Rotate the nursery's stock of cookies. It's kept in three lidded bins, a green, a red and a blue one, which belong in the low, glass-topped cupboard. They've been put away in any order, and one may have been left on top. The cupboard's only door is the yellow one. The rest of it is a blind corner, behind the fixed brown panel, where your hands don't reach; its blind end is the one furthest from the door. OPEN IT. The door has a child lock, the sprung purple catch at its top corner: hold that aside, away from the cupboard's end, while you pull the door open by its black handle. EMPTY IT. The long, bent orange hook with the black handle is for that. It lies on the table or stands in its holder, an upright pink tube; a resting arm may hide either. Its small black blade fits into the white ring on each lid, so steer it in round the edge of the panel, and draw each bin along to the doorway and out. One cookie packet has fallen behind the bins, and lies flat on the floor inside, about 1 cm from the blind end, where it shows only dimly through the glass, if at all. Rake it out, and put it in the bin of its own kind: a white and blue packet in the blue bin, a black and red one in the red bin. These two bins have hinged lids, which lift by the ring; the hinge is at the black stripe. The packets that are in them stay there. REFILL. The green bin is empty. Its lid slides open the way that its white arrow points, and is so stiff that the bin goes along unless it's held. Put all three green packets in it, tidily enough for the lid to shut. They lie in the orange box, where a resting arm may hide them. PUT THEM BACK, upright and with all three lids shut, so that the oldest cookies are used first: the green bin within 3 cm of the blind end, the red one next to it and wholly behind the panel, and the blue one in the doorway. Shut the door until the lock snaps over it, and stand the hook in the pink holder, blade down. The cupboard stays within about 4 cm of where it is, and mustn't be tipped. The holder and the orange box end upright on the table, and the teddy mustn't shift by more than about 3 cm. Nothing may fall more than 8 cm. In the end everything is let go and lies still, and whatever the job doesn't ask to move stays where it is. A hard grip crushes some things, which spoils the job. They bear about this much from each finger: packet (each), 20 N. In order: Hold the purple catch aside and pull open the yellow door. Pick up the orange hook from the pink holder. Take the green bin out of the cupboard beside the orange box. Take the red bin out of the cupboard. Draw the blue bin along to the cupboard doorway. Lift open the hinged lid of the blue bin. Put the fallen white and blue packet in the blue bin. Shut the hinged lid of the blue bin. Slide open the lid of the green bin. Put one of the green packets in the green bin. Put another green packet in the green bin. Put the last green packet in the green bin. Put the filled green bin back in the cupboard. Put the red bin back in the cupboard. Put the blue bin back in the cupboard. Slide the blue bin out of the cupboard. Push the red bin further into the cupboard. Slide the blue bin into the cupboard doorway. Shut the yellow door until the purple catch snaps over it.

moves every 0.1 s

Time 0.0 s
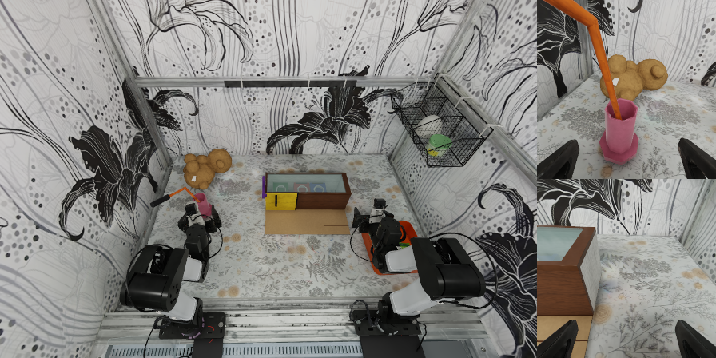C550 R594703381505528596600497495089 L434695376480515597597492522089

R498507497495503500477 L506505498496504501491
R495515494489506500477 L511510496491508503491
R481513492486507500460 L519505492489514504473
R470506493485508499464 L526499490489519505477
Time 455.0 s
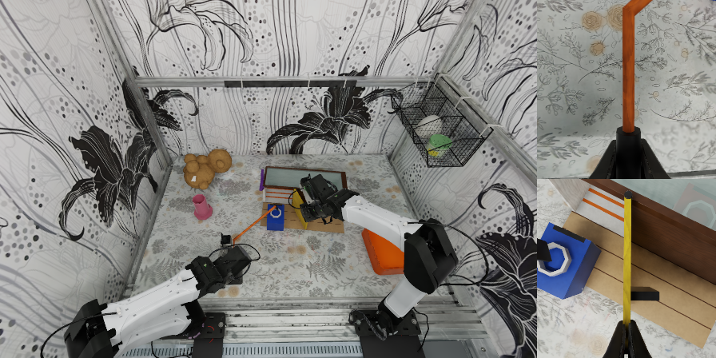C550 R534698374481587545593502536006 L467712324507590542600492501017

R510508478492501496494
R511509478492501496494
R511509478492501496532
R511509478492501496532
R508505481493501497522
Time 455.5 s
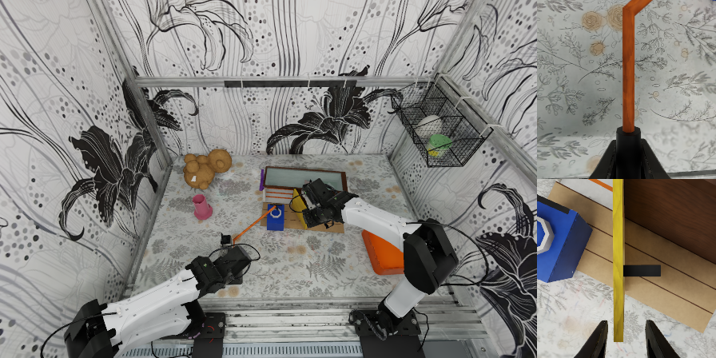C550 R538703369487592537594499534036 L467712324507590542600492501017

R499491495
R495486503504499503500
R494486507505499503500
R497485503503499501500
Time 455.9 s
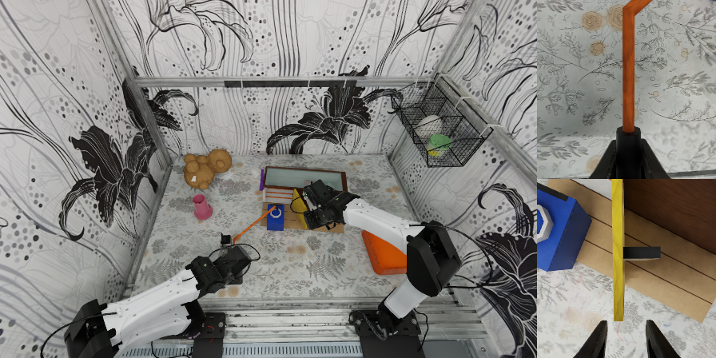C550 R538702367487592537594500534037 L467712324507590542600492501017

R501485498501500500500
R505474495501502500500
R509464492501505500500
R515469492504512501500
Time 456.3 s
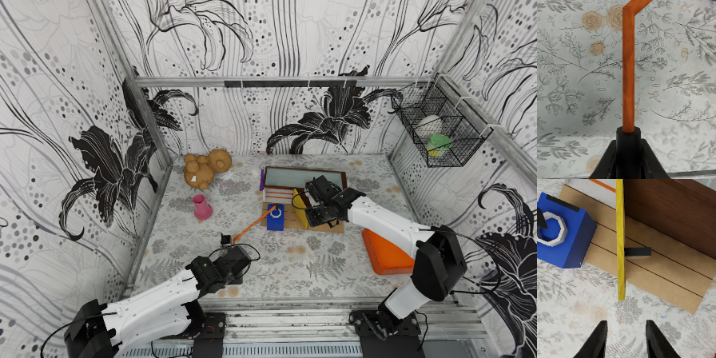C550 R539693366486591539595501532037 L467712324507590542600492501017

R521481492506519501500
R526497490505521499500
R526507490503520498500
R523510492502517497500
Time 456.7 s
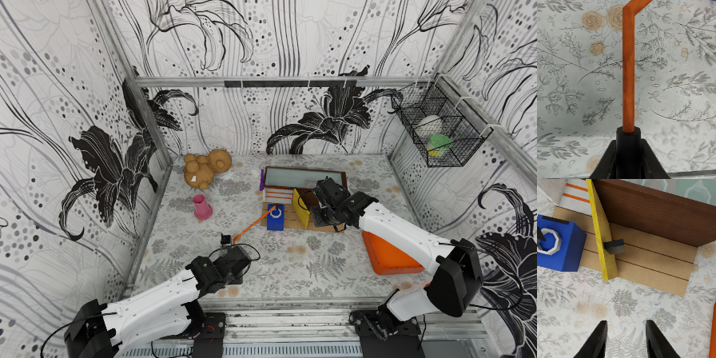C550 R544688362491589546599502516037 L467712324507590542600492501017

R517508496501512497500
R515506497502510498500
R514506497502508498500
R514506495502508498500
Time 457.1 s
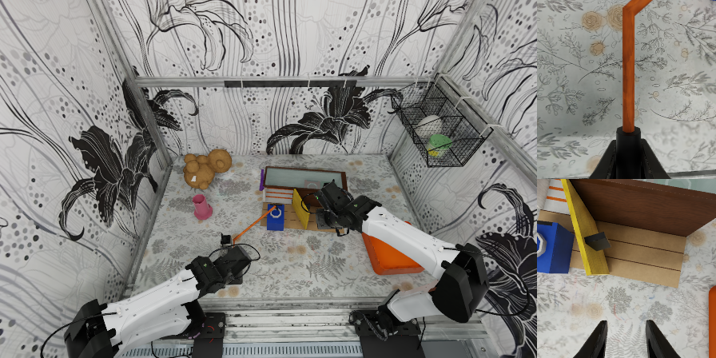C550 R548689360495588547600502507037 L467712324507590542600492501017

R512505496502508498500
R512505497502508497500
R512506497501507497500
R511506498501505497500
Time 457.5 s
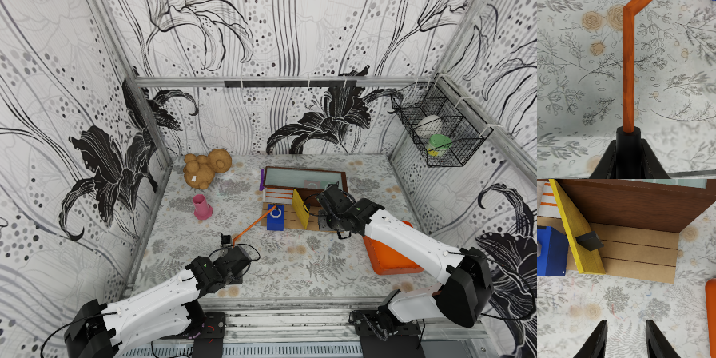C550 R550689359497587549600503501037 L467712324507590542600492501017

R509506499500504497500
R507506500500503497500
R506507500500502496500
R506506501500501496500
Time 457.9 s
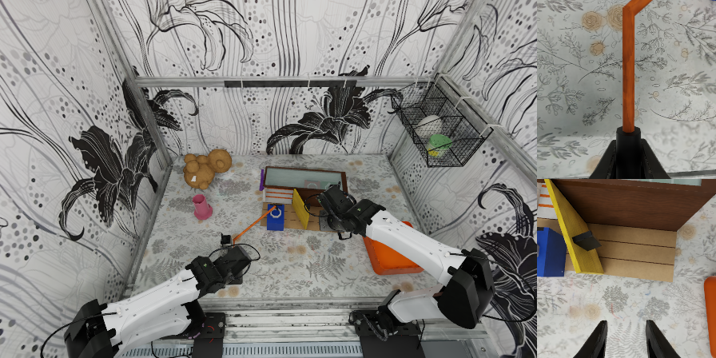C550 R550689359498587549600503499037 L467712324507590542600492501017

R506506501500501496500
R505506500500501497500
R504505500
R502503501
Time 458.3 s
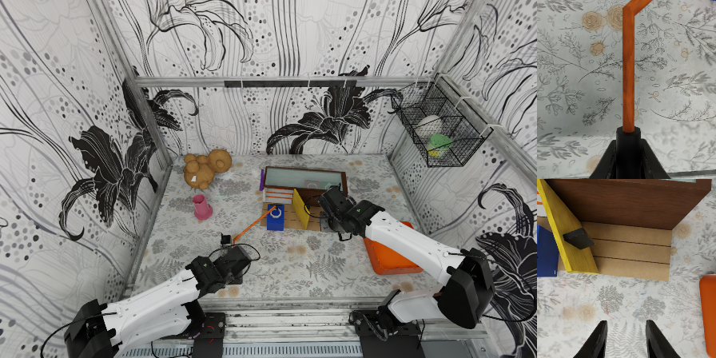C550 R552690359500587549600500499037 L467712324507590542600492501017

hold
hold
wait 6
R496500505504498501500
R492498509508497502500
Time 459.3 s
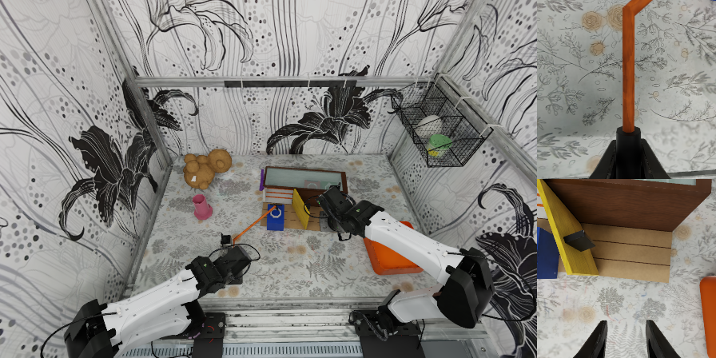C550 R551690360500586550600501499037 L467712324507590542600492501017

R490502508513494503500
R488504507517492503500
R486503506521490504500
R483497510524489506500
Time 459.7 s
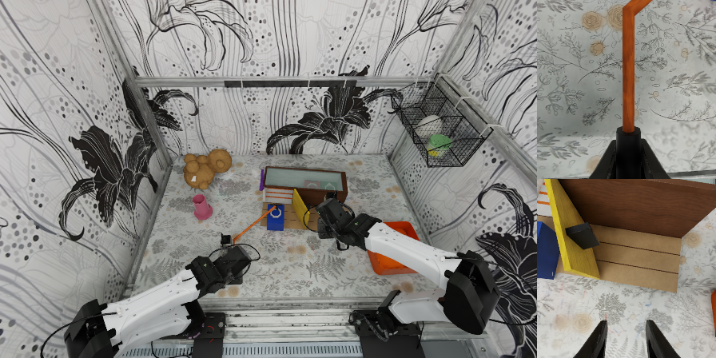C550 R550697359496580559600500507037 L467712324507590542600492501017

R480493514527489507500
R478490516529488508500
R476489516530488508500
R476488517530488508500
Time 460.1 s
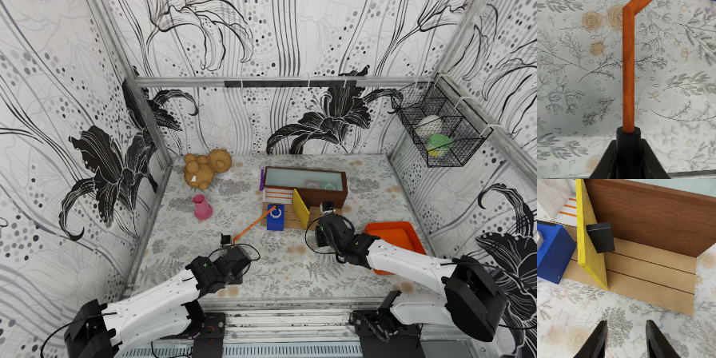C550 R546702361486566573598500519037 L467712324507590542600492501017

R475485517531488509500
R474483518531487510500
R471478521530488511500
R469470524530488512500
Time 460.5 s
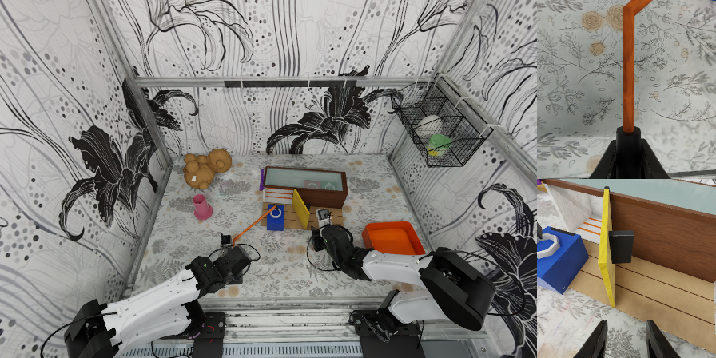C550 R542706364475549584596498529037 L467712324507590542600492501017

R471472527523491511500
R476480528515493509500
R482487528509496506500
R484489529506497505500
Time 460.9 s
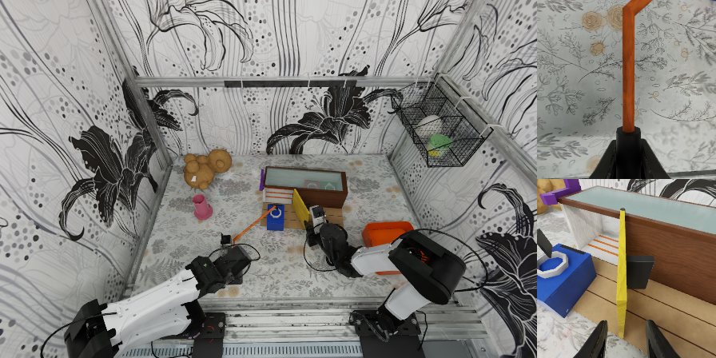C550 R537707371470539587594498534037 L467712324507590542600492501017

R485488524505498505500
R488490517504498505500
R491490510504498504500
R493489507504498504500
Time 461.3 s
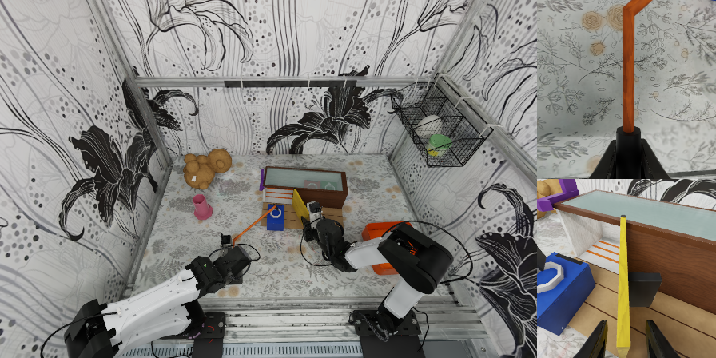C550 R535707375470538587594499534037 L467712324507590542600492501017

R494488506504498504463
R494488506503498504463
R494489505503498503485
R497490506503500502494
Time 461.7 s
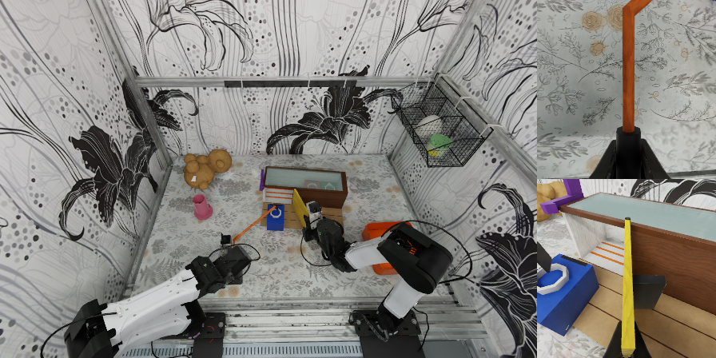C550 R534707375467538587594500535006 L467712324507590542600492501017

R497490506503500502494
R497490506503500502494
R498490505503500502494
R499490504503500502494
R500490501503500502494
R501490498503500502494
R502490495503500502494
R504490492503500502494
R505490489503500502494
R507491488503500502494
R507491489503501502494
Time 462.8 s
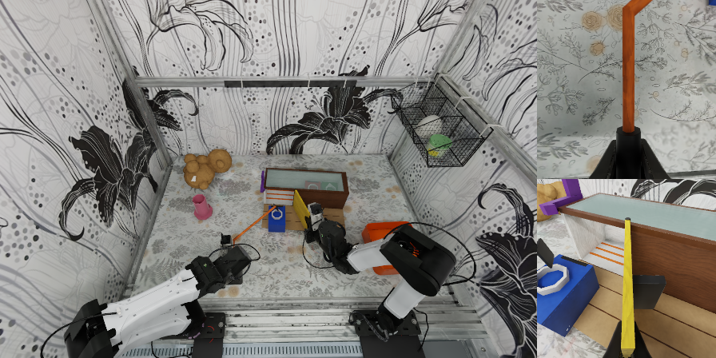C550 R535707373467537587593500536006 L467712324507590542600492501017

R506491489503501501494
R506491489503501501494
R505491490503501501494
R504491492503501501494
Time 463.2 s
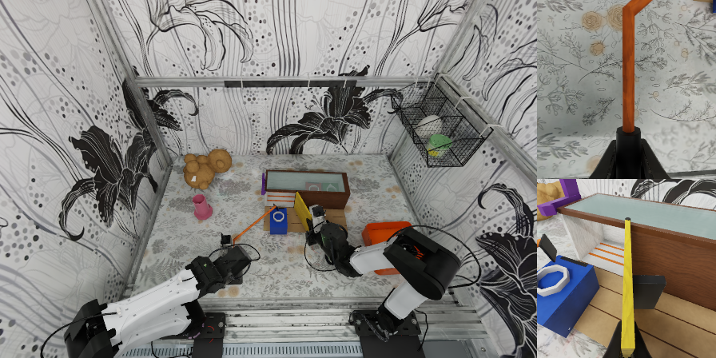C550 R536707371467537587593500536006 L467712324507590542600492501017

R503491494503501501494
R502491495503501501494
R502491496503501502494
R502490496503501502494
R502490496503501502494
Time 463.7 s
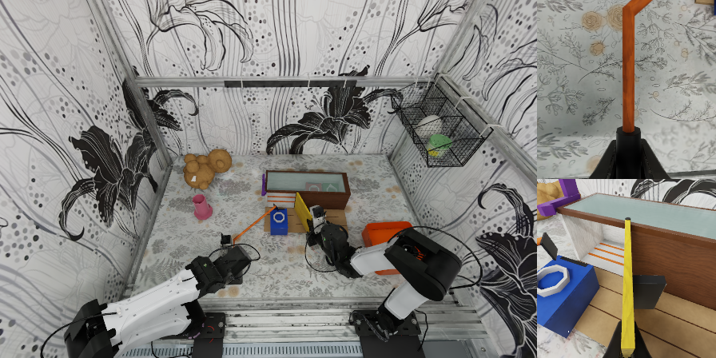C550 R536707370467537586593500536006 L467712324507590542600492501017

R502491497503501501494
R501491500503501501494
R499491502503501502494
R499491503503501501494
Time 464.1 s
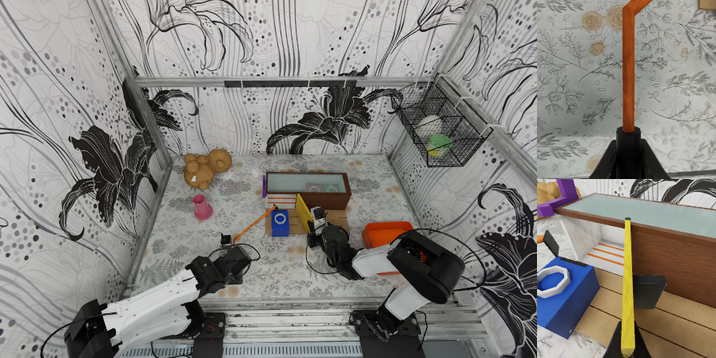C550 R537707369467538587593500536006 L467712324507590542600492501017

R499491503503501501494
R499491503503501501494
R499492503503501501494
R499492503503501501494
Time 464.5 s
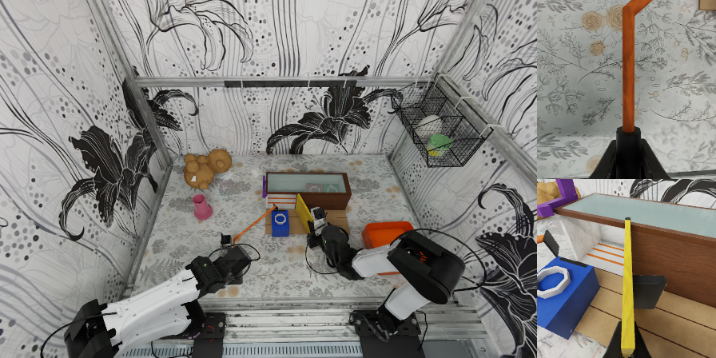C550 R537707369467538587594500535006 L467712324507590542600492501017

R499492504503500501494
R499492503503500501494
R499492503503500501494
R499492503503500501532 L500502498
R499492503503500501532 L500503497501501500490
R501498497499500501521 L498506493501503499490
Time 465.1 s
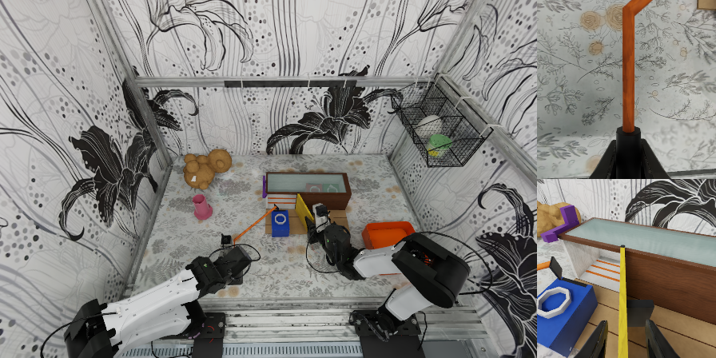C550 R537698371469527591595500533036 L467712324508590542600492500017

R504520488491499497500 L496509489502505498490
R510534472485498492500 L495512486502506498490
R514540458482497489500 L496513484502507498490
R513545460481496489500 L496511489501505499490
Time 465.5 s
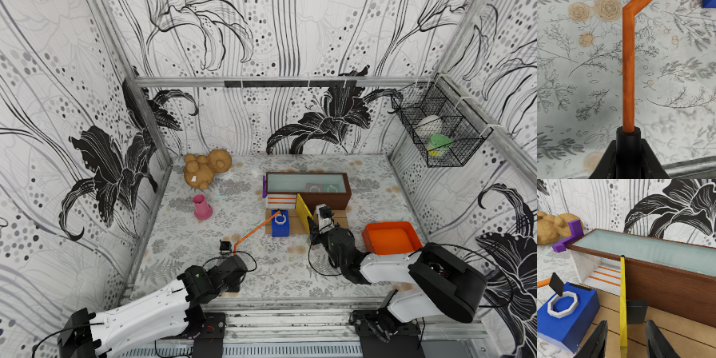C550 R539694366468525591595500533036 L467714320516588545599487492017

R522538469478498489493 L495508494
R530531476475499489493 L495506497
R527531479476499490500 L496505498
R521527493476500492485 L496505498
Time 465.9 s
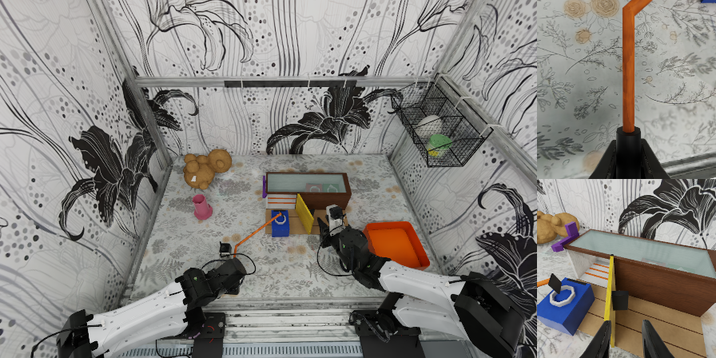C550 R546688362471529591595499530027 L467714319517588545599486490017

R515530505474500492485 L495505498
R514525512474501493492 L496504498
R509526507477499495500 L497502499
R501534506477498495484 L498501500
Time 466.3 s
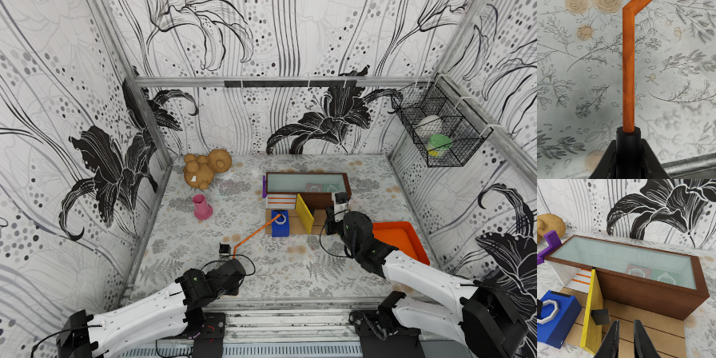C550 R551682369477535591597500525009 L467715319516588544599487491017

R497542506476497495484
R496541508477498495500
R496536506479498497500
R496534503481498498500
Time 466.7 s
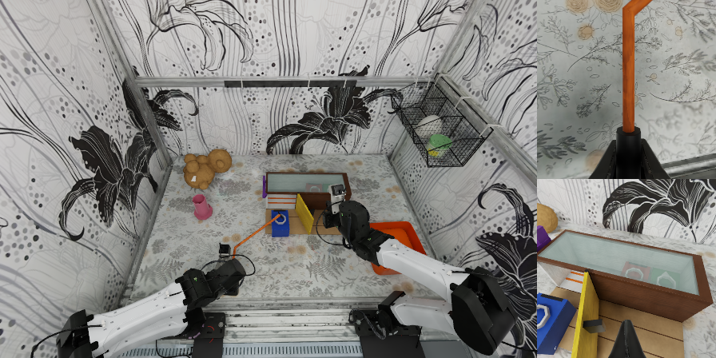C550 R550683374479542588597498524000 L466715319516588544599487491017

R497535501482498498500
R497536499482498498500
R497536499482498498500
R497535499482498498500
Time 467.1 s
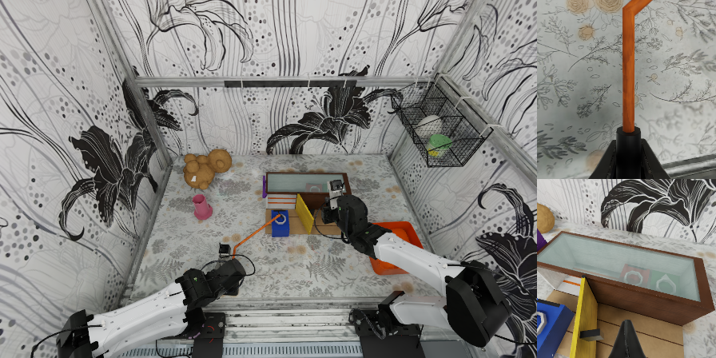C550 R550682378480544587597498523000 L466715319515588544599487491017

R498535499482499498500
R498536497483499499500
R498537494483498499500
R499538492483498499500
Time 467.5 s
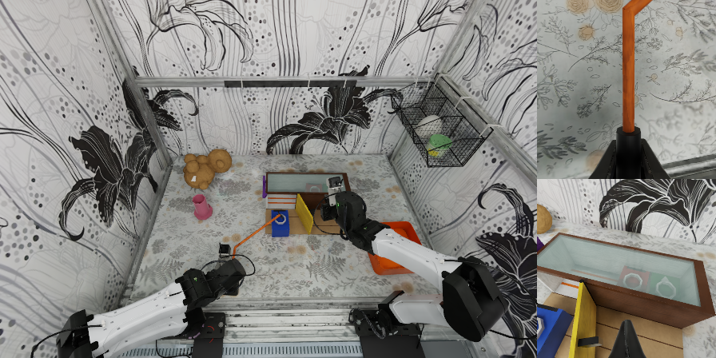C550 R550682380481546587597498522000 L466715319515588544599487491017

R499537491484498499500
R498536491484498499500
R498537491484498499500
R499533491486498499500
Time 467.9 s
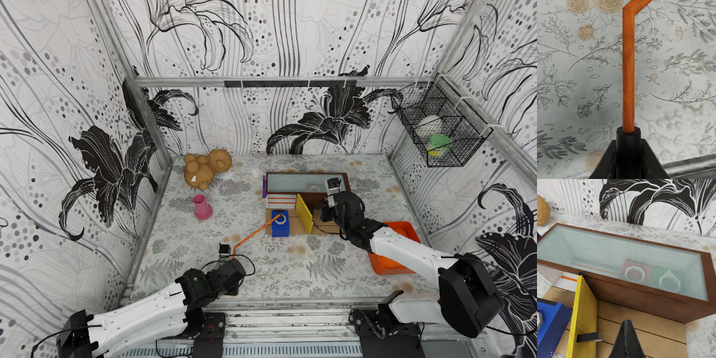C550 R549686379480551584597499523000 L466715319515588544599487491017

R500523492489499499500
R501513493493499500500
R501508496496500500500
R501504498
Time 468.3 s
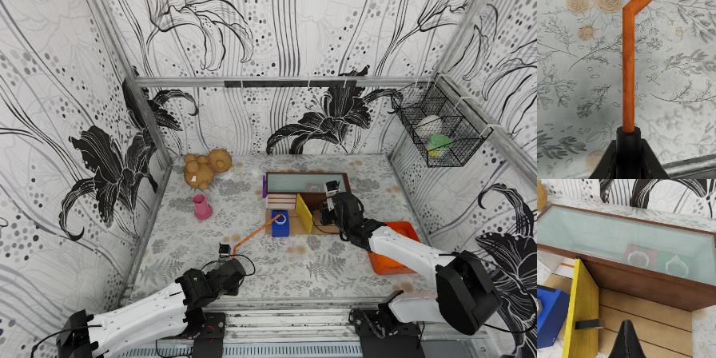C550 R549691378480558579597501524000 L466715319515588544599487491017

hold
hold
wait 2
L499503499498499503490
L498506499496499506490
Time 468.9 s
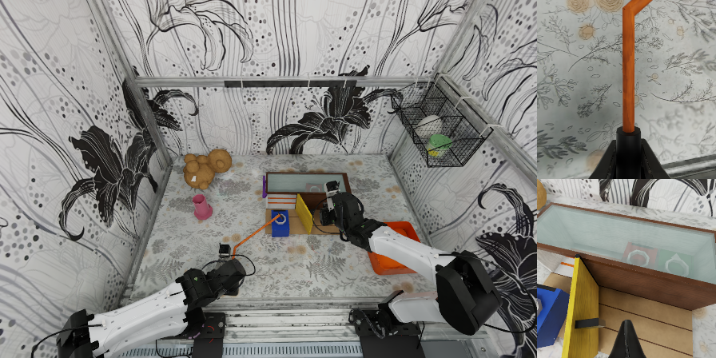C550 R549691377480558579597501524000 L466716319514589543599489491017

L498505499497499506490
L500501500499500503490
L502497501
L501497500
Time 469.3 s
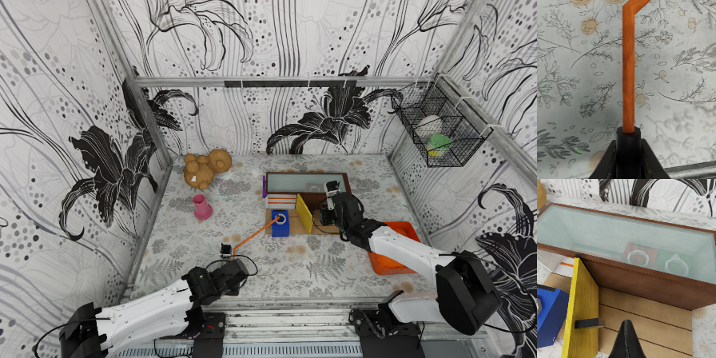C550 R550691377480558579597501524000 L465718319510590542599493492017

L501497499
L501497499
L501497499
L501497500
L501498500
L501499500
